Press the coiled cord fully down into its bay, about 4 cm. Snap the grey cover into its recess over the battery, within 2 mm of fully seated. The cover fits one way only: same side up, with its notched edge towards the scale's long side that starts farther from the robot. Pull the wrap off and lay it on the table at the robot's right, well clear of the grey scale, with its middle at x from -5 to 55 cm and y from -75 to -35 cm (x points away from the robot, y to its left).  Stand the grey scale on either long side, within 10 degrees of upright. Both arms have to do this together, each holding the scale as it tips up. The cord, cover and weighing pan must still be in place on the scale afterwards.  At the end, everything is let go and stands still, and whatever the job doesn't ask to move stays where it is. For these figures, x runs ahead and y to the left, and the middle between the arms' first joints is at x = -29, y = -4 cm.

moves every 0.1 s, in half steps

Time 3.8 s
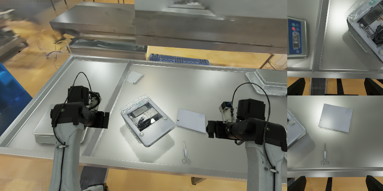C549 R582635321507588547600498490092 L444637333504590544600499493092

R503506512502496496500 L506504506498496498500
R508512524504494494500 L513508511496494496500
R517528553507484484474 L527518522492488493500
R523542575508476475474 L538524530487482489500
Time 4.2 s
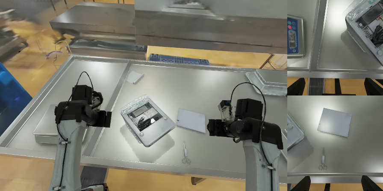C549 R584638327508585552600494493073 L447640335505591540600497494092

R526570599510464463488 L552532537485472487500
R527588614511454453500 L561536544483464485500
R525606615510448441500 L573540549483456485500
R521618611508444433500 L582542553483450485500
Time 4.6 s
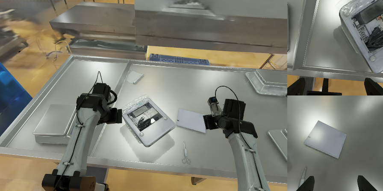C549 R590652349516574566595470511067 L459650341507596527599491508092

R512628591507442423500 L589540548485446487500
R507636578507442415500 L593540544487444489500
R497638544506446407500 L597542536490444495500
R489636521504448402500 L598544530490444497500
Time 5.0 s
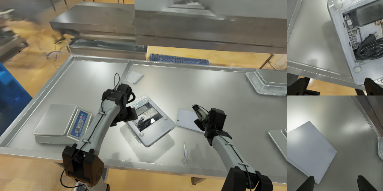C549 R591672363523554581568431526067 L475660346504599515595491530092

R483628491500456402500 L590540524492448499500
R480620475498464406500 L582536523496450500500
R484606465495474422500 L569528520498456502500
R486594465492480436500 L563522516500462502500
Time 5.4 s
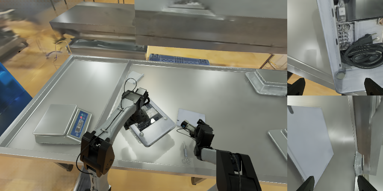C549 R588690360528536589527408529067 L488669347500600508587496549092

R492568474491488456500 L547512515504470502500
R493548486492492472500 L535506512504476502500
R494522496495496484500 L521496513506484500500
R494508500497498490500 L515490515508490499500
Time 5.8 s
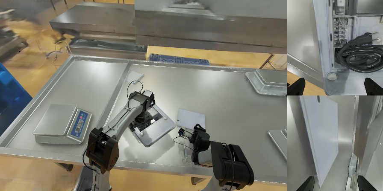C549 R588697357529536589513407534067 L493673346498600506582498558092

R494500502500498494500 L511488513508494499500
R496498502 L511488513508498499500
R496498502 L511488513508498499500
R496498502 L509488513508498499500
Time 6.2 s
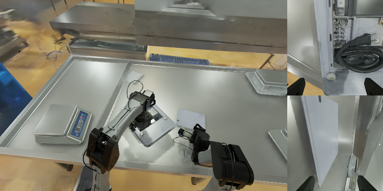C549 R588697357529536589511407534067 L493672347498600507581497559092

L507490512
L505494508
L502498504
hold
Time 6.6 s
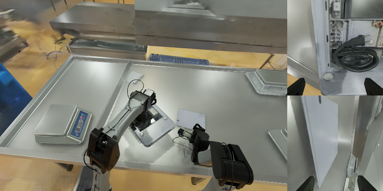C549 R587697358529535589511406534067 L494671348498600510580496559092

hold
hold
R500512504 L500508500498500502500
R499522508 L500516500496500504500
R499540512 L500530498494500506500
